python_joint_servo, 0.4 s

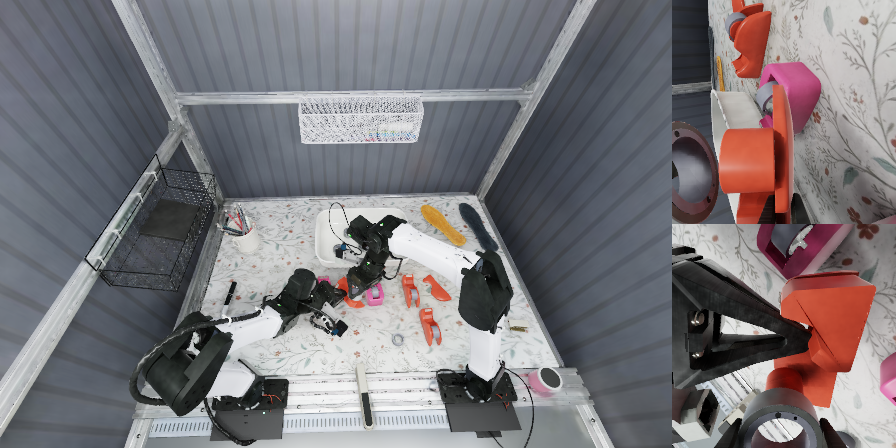R joints 42 113 97 -73 -27 1, 231 8 140, -30 36 -88, 58 -66 -47, 42. L joints -35 77 25 19 23 104, 244 50 93, 38 -76 -53, -26 46 -85, 9. Camera -121 66 886, 63 0 -77, -2 -100 -1
right.servo_j([0.737, 1.973, 1.698, -1.267, -0.469, 0.021])
right.gripper.move(0.042)
left.servo_j([-0.618, 1.342, 0.440, 0.323, 0.404, 1.813])
left.gripper.move(0.009)

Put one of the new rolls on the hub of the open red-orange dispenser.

right.servo_j([0.756, 1.989, 1.692, -1.250, -0.438, 0.036])
right.gripper.move(0.000)
left.gripper.move(0.000)
